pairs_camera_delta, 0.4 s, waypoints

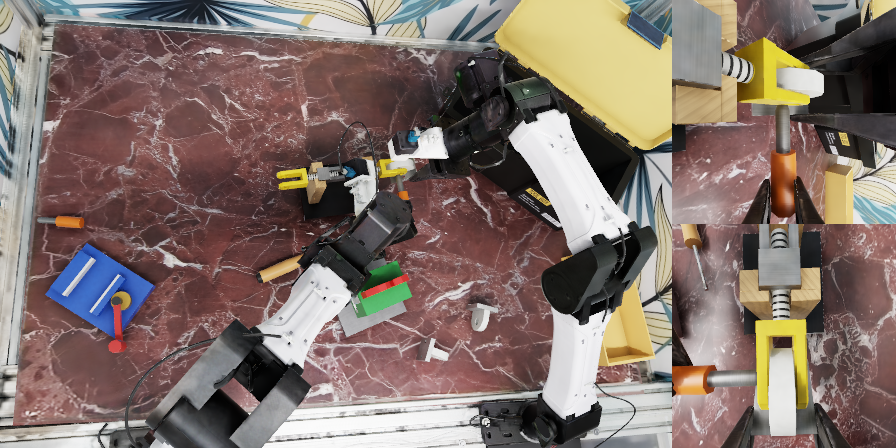R 137 -102 849, -59 29 75, -17 -96 23, 40. L 114 -27 821, 51 -38 77, 73 -28 -63, 16. Camera 857, 17 -24 -96

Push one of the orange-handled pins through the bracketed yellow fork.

R: position x=+1 y=+1 z=+3 rotation rx=+0.3 ry=+0.2 rz=+0.0 grip=-40 | L: position x=+3 y=-2 z=-3 rotation rx=+0.2 ry=+0.9 rz=+0.8 grip=-16
